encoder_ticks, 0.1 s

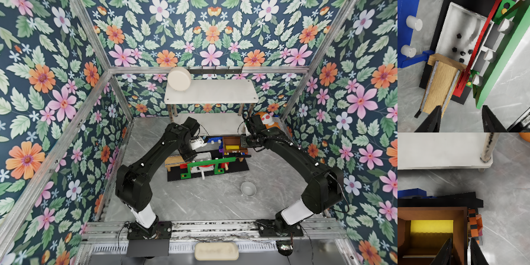R joints 22 91 79 -48 8 20, 380 -179 194, 50 5 -86, 1 -100 -6, 23. L joints -30 96 91 -73 2 30, 302 124 193, 16 -11 -98, -87 -49 -9, 49. Camera -125 84 908, 63 -1 -78, -2 -100 0
2302,3079,2948,1503,2136,2281,23,1703,3146,3084,1222,2065,2394,49

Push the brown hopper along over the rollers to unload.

2300,3074,2921,1511,2131,2275,22,1703,3146,3084,1222,2065,2394,50
